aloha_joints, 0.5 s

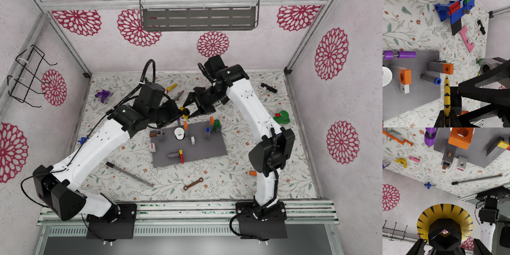R joints 24 118 120 -78 -44 92, 345 -20 254, -11 71 -70, -89 -38 -24, 43. L joints -36 91 83 -38 12 -58, 335 15 256, 43 -58 -69, 11 -73 67, 5. Camera -42 -35 905, 44 1 -90, -1 -100 -2
[-0.621, 1.587, 1.453, -0.661, 0.217, -1.010, 0.06, 0.417, 2.055, 2.103, -1.365, -0.770, 1.605, 0.47]

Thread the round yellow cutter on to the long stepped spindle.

[-0.620, 1.582, 1.454, -0.659, 0.221, -1.009, 0.00, 0.296, 2.130, 2.337, -1.590, -0.881, 1.380, 0.48]
